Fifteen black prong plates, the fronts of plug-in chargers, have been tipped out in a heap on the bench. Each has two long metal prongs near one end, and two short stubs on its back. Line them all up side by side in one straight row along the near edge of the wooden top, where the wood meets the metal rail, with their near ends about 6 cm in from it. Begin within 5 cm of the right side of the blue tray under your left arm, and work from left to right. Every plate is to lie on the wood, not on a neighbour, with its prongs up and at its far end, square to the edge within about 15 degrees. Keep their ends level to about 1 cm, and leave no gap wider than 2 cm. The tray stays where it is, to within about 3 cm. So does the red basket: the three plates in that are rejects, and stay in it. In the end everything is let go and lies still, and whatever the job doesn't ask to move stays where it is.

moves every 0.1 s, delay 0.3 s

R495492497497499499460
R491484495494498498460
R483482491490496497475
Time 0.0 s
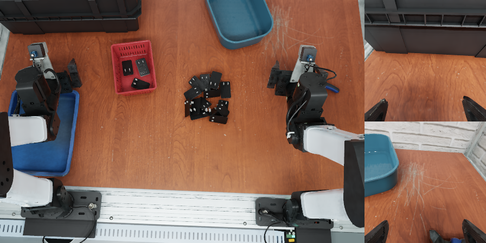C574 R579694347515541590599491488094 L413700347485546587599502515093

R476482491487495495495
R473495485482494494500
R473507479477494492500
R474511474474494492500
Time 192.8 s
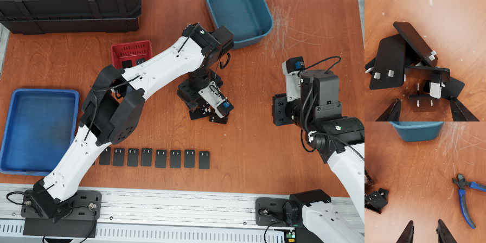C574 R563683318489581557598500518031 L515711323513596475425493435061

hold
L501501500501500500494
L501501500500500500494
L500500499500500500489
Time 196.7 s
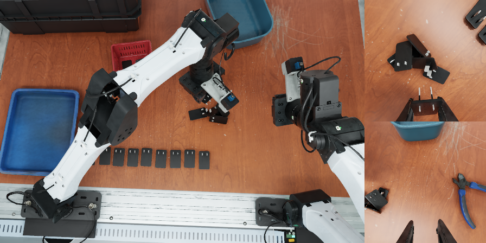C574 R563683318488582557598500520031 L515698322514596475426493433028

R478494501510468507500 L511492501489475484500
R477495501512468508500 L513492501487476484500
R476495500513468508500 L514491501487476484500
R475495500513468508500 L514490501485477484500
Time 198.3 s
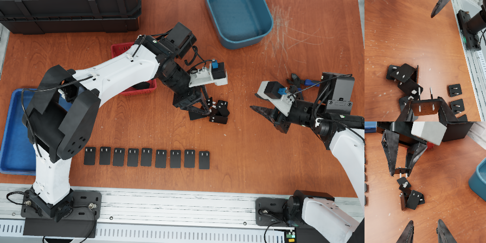C574 R547686316423552538538489592031 L519694314569563465494457410028

R482490495523478516500 L509480504480487482500
R482490494524479517500 L508479506481489483500
R483489494524480517500 L508478506482491483500
R484490494521482516500 L507478506485492484500
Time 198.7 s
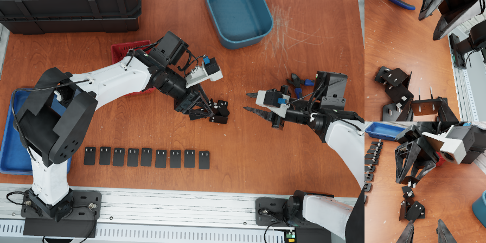C574 R542686317412537529521475595031 L521693312580548465504438422028

R485489495519485515500 L505479505488494485500
R488490495515488513500 L503480506492496487500
R489491496510492510500 L503480506494497488500
R490492497505494508500 L502483505495498489500
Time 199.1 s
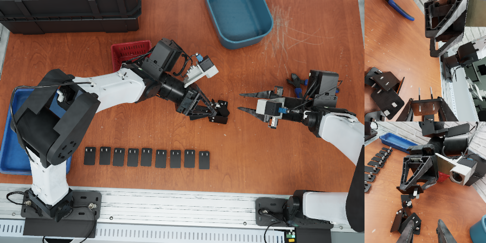C574 R538686317405522521510458590031 L522691311588534467506422437028

R489494498502496506500 L501486502494498490500
R492495498500496505500 L500489502497499491500
R495496499499497504500 L500492502499500493500
R498497499498497503500 L499495502501501494500
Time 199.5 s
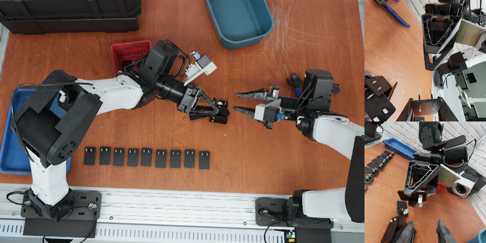C574 R535685316403515517507449586031 L524688311592525468504416446028

R499499497498497503500 L499498502502501495500
R499499497497497503500 L498500501502501496500
R499499497497497503500 L497502501503501496500
R499499497498497503500 L497503501502501497500
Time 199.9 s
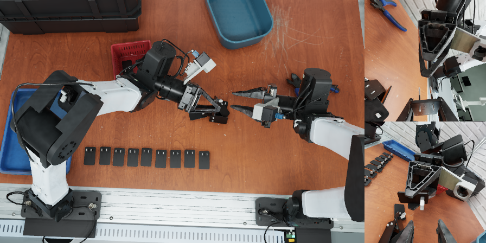C574 R534684317402513517507447585031 L524686312593520469502414450028

R499498498499498502500 L498503502
R500498500 L499504502
R500498501 L499503501
R500498501
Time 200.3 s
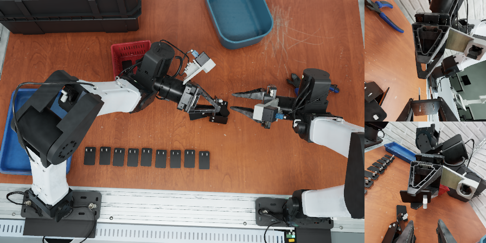C574 R533684316402512515507449586031 L524685311593518468499414448028

hold
hold
hold
hold
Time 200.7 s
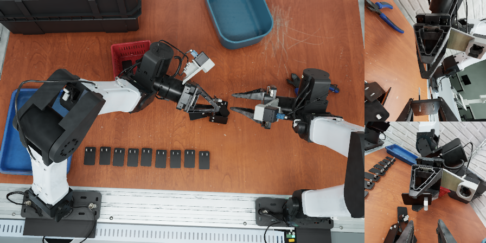C574 R533684316402511514506450586031 L524686312593517468498415448028

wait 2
R495501501
R489501501
R486502501
R487505501
R494506502499503499500
R498506503499504499500
R501506502499504498500
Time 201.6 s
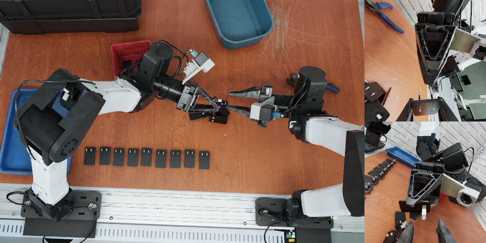C574 R530682316401510511505449586031 L524686312593517468498415448028

R501507500499503498500
R501507499499503498500
R501507499499503498500
R497506499499502499500
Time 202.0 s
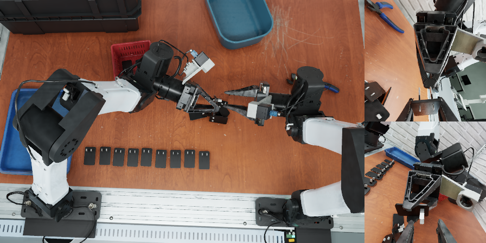C574 R529682317401509512505449586031 L524686312593517468498415448028

R494504501
R493502502
R493501502
R493501502
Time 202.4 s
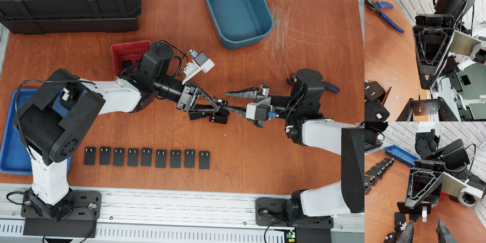C574 R528684316401511513506450586031 L524686312593517468498415448028

R494501502
R495501502
R497501502
R498500501
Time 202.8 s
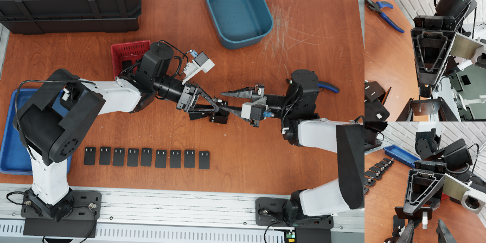C574 R526684317401511513506450586031 L524686312593517468498415448028

hold
hold
R500501500500501500494
R499501499500501500494
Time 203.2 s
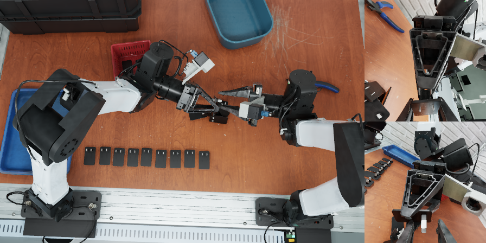C574 R525684317401511514506449586031 L524686312593517468498415448028

R499501499500500500489
R500501500500500500489
R500501501500500500489
R500500501500500500492
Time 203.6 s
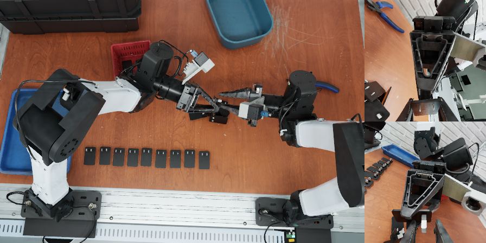C574 R525684317402511514507450586024 L524686312593517468498415448028

R500499501501500500493
R500499501501500500495
R500499500500500500495
hold
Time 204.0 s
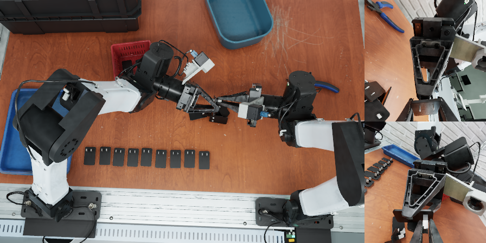C574 R525685317402511514507450586007 L524686312593517468498415448028

hold
R500499500500500500504
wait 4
L500499500500500500515
L500499500500500500515
L500499500500500500510
hold
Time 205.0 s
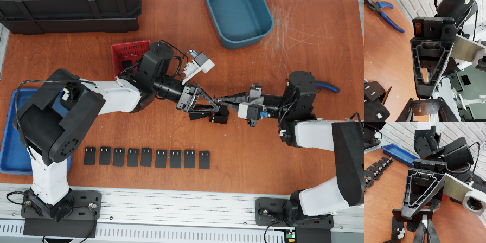C574 R525685317402511514507449586005 L524686312593517468498415448030

hold
hold
L495498502
L489497505
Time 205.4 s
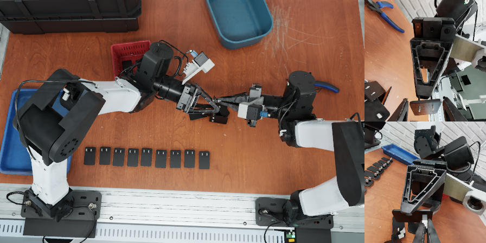C574 R525685317402511514507450586005 L524686312593517468498415448042

R503499500 L475494509
R505499500 L465490510
R505498500 L469488506
R510497497502499499500 L472483502503501500500
R515498496501499498500 L478478496504503501500
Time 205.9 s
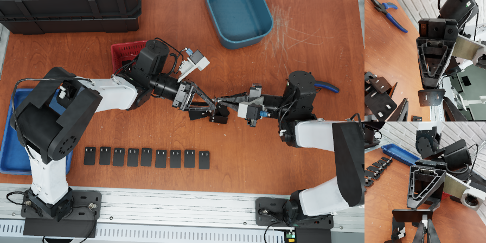C574 R525685317402512515507451587005 L520687314594518470500414449042

R513498494500499495500 L480468494508499505494
R509501492498499492500 L482459495510496509494
R504505488496499489500 L484453494513492513489
R503510487494500487500 L485454493514491516492
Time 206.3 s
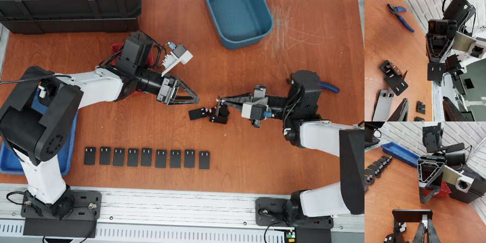C574 R528684317402513517508450586005 L510686317594522473505415448041

R503513486492502483500 L479462494514489518500
R502514485491503480500 L473471494513488520500
R503514483491504476500 L466481491512487521500
R504515483491505474500 L461487490511487522500
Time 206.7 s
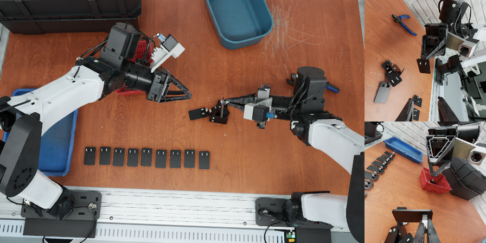C574 R530682315404522517504451587005 L505673316592535484518424438030

R505516483490506473500 L459493490512487521500
R506517483489507472500 L458499489511487521500
R507517484489508471500 L459505488510488521500
R508515485490509471500 L459509488508489521500
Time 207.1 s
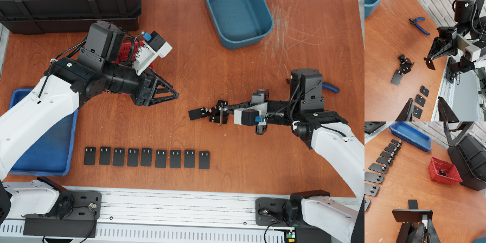C574 R529683310411543518497456590005 L496665314585553501539439432030

R509515485490510471500 L462511489508490520500
R510514486491511471500 L464513489508491519500
R510513487491512471500 L468515490508491517500
R511511488492513471500 L471516491508492516500
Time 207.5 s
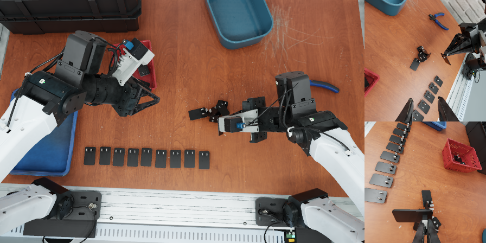C574 R528686304426565517490465593005 L484665311573566518557456431030

R511510489494513472500 L477517493508492515500
R512511489494513471500 L480518495508493514500
R513513488494513471500 L485518497508493513500
R513512489494514470500 L488517500508493512500
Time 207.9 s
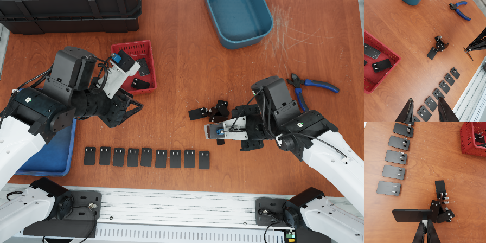C574 R528688299447583515488475596005 L475670308559576529569472434030

R513511489496514470500 L491513503509493510500
R513510489497513470500 L492511504509493509500
R514511489497513471500 L492509505509492508500
R515510489498513471500 L493507505509492507500
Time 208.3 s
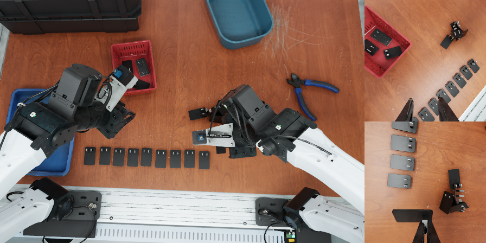C574 R528690293472595513490483598005 L470678305545582535575486435030

R514511489498512471500 L496502506508493504500
R513511489499511472500 L498497506506495501500
R512514491500509480500 L500493506505496499500
R512517493500506487500 L501492505504497498500
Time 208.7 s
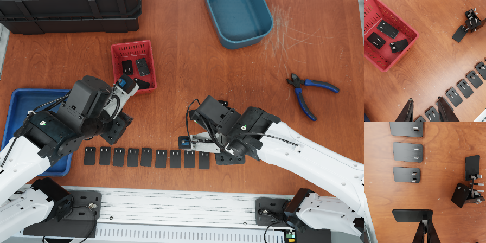C574 R528693289498599511496489599005 L467684305535584540578497437030

R511518496501504492500 L502492504504497497500
R510523497500502493500 L503493503503498497500
R509525498500500494500 L503494502503499497500
R506524499500499495500 L502497501
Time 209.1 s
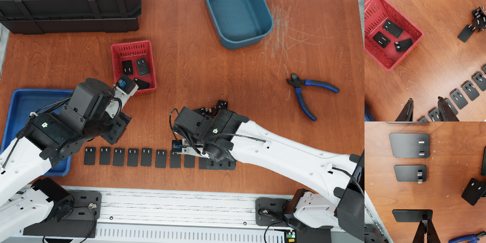C574 R529697287514599509502490600005 L467684306533584543579500439030

R505519500500499496500
R502516501500499496500
R501514500500499496500
R501514499499499496500
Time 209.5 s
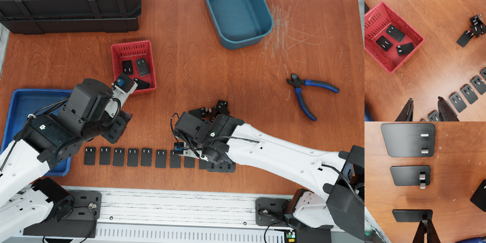C574 R530702286516598509503490599005 L467682306534582546580500440030

R501514498499499495500
R502514498499499495500
R503512498499499495500
R504509499499499496500
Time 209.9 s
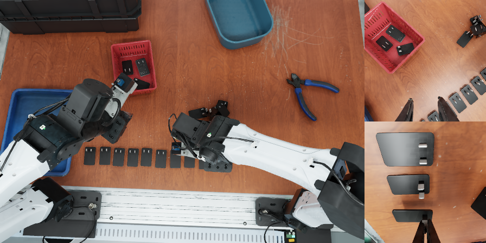C574 R528705286516598509504490599005 L467683306534582546580500440030

R505507499499499496500
R506507498499499496500
R506507498499499495500
R507506498499499495500
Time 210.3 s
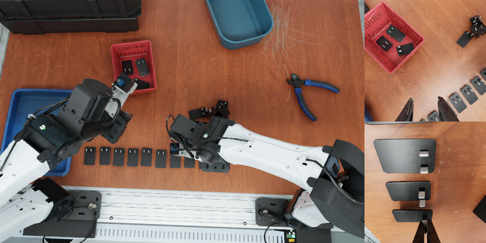C574 R527706286516598509504490599005 L467683306534582546580500440030

R507506498499499496500
R506503499500499497500
R505502499
R503501499
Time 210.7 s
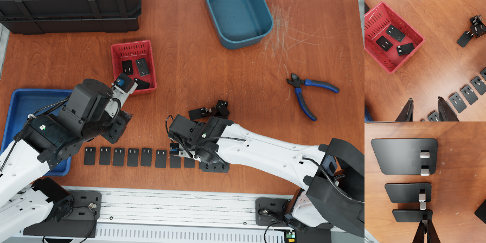C574 R527707286517598509504490599005 L467683306534582546580500440030

R502500499
hold
hold
hold
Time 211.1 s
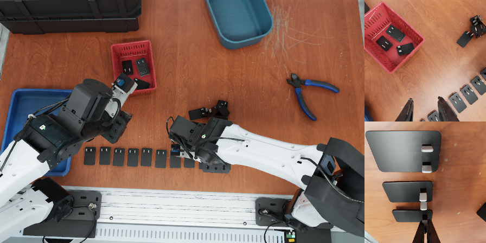C574 R528708286519598509503490599005 L467683306534582546580500440030

R501500499499500499515
R501500499499500499515
R501500499499500499510
hold
hold
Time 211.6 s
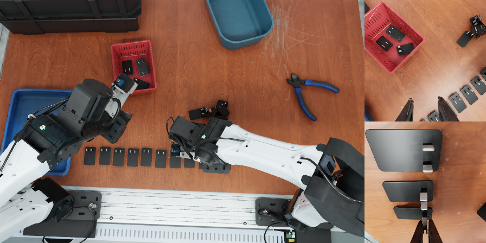C574 R529708286519598509503490599013 L467683306534582546580500440030

R498499501
R498494500
R497489500
R495476500
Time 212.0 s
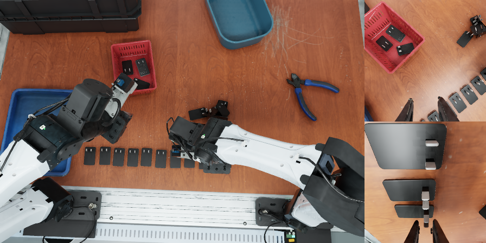C574 R529708286520598509503491600018 L467683306534582546580500440030

R491465500
R496459504504505504500
R504459508507510506500
R514467513510516508500
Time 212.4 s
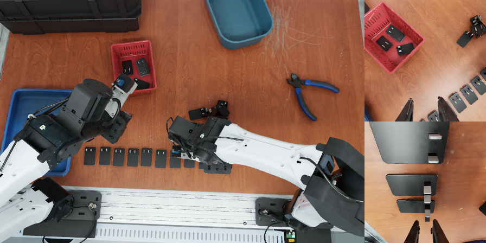C574 R529706285522597508502492600018 L467683306534582546580500440030

R518475518513521509500
R520482523514524510500
R522488522514524510500
R519491522514523511500 L514504498501496500531
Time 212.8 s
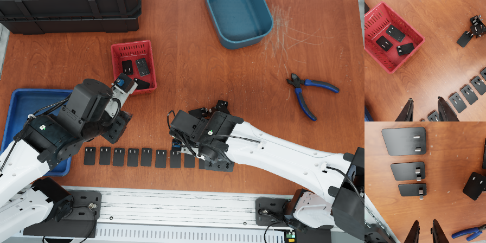C574 R530695287518598512510486599018 L467683306534582546580500440030

R515491523514521512500 L528508496502493499531
R509492521513518511500 L532510496503491499517
R508492522513518512500 L532511501504486498500
R509492522513518513500 L532509505506483497500
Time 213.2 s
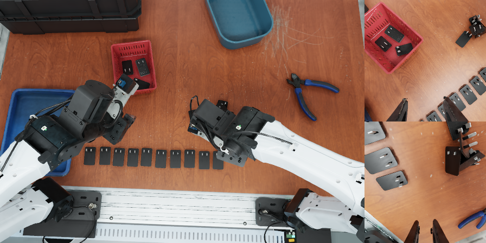C574 R538692292515597519533478592018 L470683305534582546580500439052

R509492521512516512500 L527506508506483497500
R509490522513517513500 L530504508506483496500
R510489524514519515500 L534501509507482494500
R507491521512516512500 L528496511507485494500
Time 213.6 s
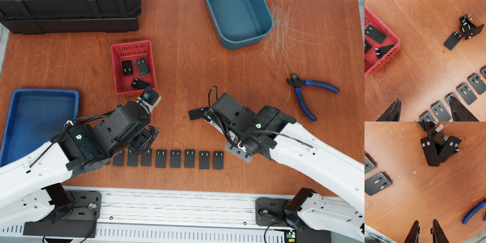C574 R543691296511596524549473583018 L481688301531582548582503442060

R508490522512517514500 L533494509508486493500
R509490525513518515500 L534494510509485493500
R513489527514521518500 L538498508509485494500
R513487528514521520500 L539500505508485494500
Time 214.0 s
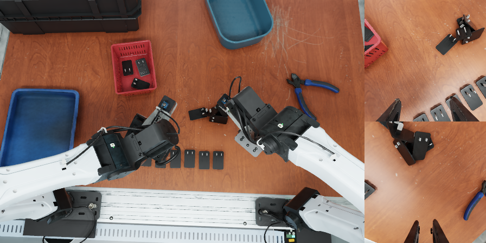C574 R548689300507595531564472571018 L490693299526581553587504451060

R509486528514520521500 L535499507508485494500
R508486528513519522500 L534498507508485494500
R506487527513517521500 L531499506508486494500
R506486527513516521500 L529500505507487495500
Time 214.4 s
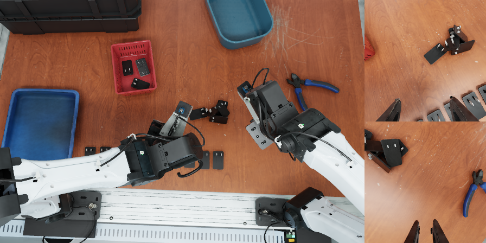C574 R555688305504592538580474554018 L501696298523577559591504459060

R504486526513514520500 L526501505507488496500
R504485525513513520500 L524501505507489497500
R503484525512512519500 L521502504507490498500
R503484524512511518500 L517503503506490499500
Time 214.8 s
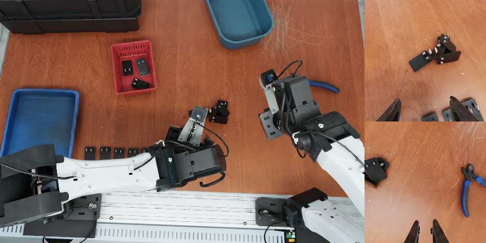C574 R560687310499590545592483535018 L512697298521574564595502467060

R499485521511508514500 L510502504505492500500
R495487516510504510500 L508502504505493501500
R493488513509502508500 L506502504505493501500
R494488512509501506500 L508502503505494501500
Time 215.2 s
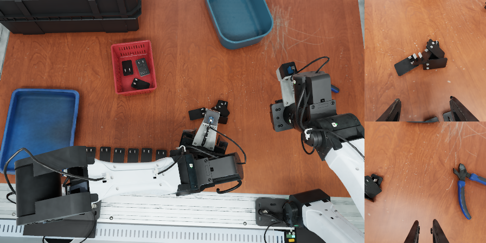C574 R564686314495587549597494522018 L520699297519571568596499474060

R495488511508501505500 L505502502504495502500
R496488511508501505500 L504501503504495502500
R497489510507501504500 L505502503504495502500
R497493508505501503500 L506502503504495502500
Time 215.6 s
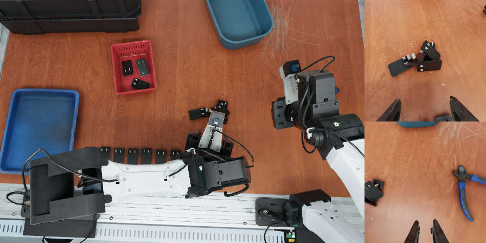C574 R564686315492586551598497519018 L523700297518569570597498477060

R499496505503500502500 L505503502504496502500
R500499502 L502503503504496503500
L499502503504497503500
L499501504503497503500
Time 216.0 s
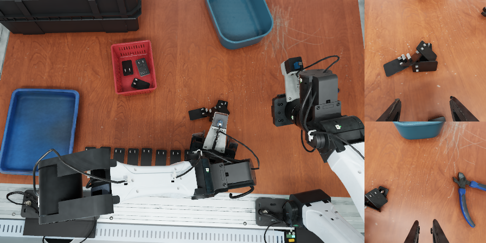C574 R563683318490582556598500519018 L526700297517568571598497479060

L498500504503497503500
L498500504503497503500
L498501504503497503500
L498501503503498503500
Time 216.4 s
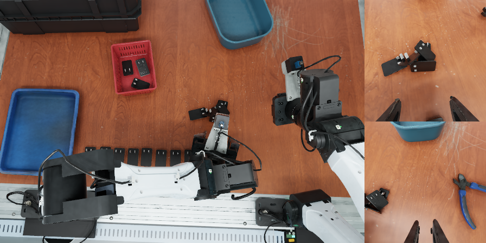C574 R563683318489582557598500519018 L526700297516568572598497480060

L498501501
hold
hold
hold
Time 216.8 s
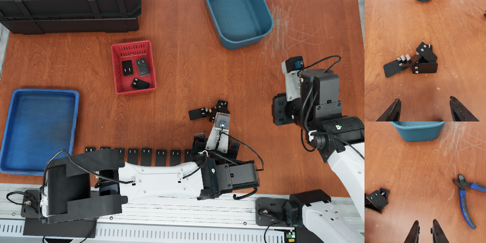C574 R563683318489581557598500519018 L526701298513567573598500482060

hold
hold
hold
L502504515499500499505
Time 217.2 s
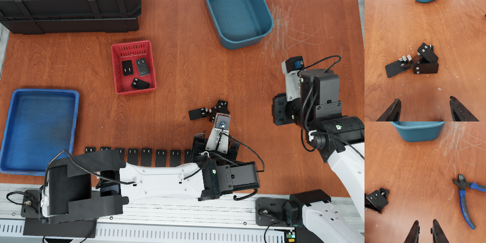C574 R563683318489581557598500519018 L526700298513566574598501483060

L504508529499500499505
L506508530
L506511530
L509513523
L511513517498503498500
L510513515498503498500
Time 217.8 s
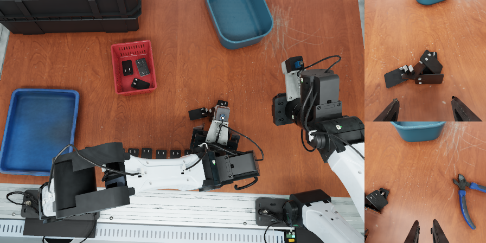C574 R563683318489581557598500519018 L526703304510565575599502485065

L509508510498503498500
L508503506498503497500
L507500503498502497500
L506500503498502497500
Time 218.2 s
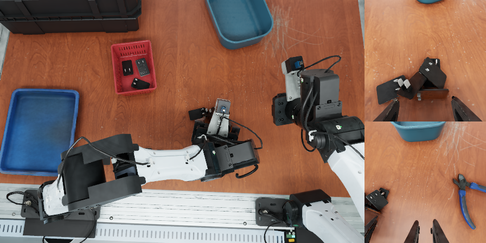C574 R563683318489582557598500519018 L527707309510565575599503485065

L505500503498502498500
L504501503498502498500
L503503505
L503506508
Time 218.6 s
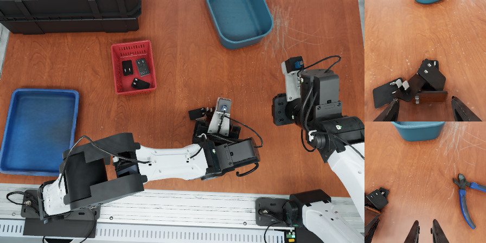C574 R563683318489582557598500519018 L528707310511565575599502484065

L502508508
L502509507
L502505504
L502502502
